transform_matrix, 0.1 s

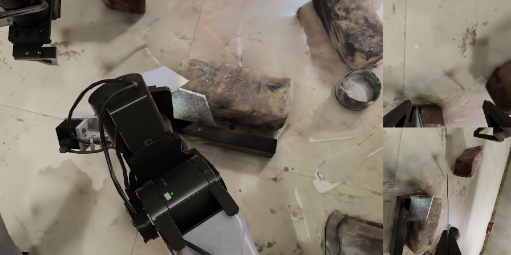R 313 60 247, 69 34 -64, 60 22 77, 1. L 430 282 166, 14 0 -99, 96 26 13, 92. Camera 97 -65 755, 35 9 -93, 25 -97 0
right matrix: -0.405 0.603 0.688 0.313 0.913 0.221 0.343 0.060 0.055 0.767 -0.640 0.247; gripper: 0.001
left matrix: -0.261 0.955 0.140 0.430 0.964 0.264 -0.003 0.282 -0.040 0.134 -0.990 0.166; gripper: 0.092

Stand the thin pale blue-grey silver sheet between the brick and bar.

right matrix: -0.266 0.767 0.584 0.310 0.964 0.229 0.139 0.007 -0.027 0.599 -0.800 0.224; gripper: 0.000
left matrix: -0.264 0.956 0.127 0.430 0.964 0.266 -0.002 0.283 -0.036 0.122 -0.992 0.162
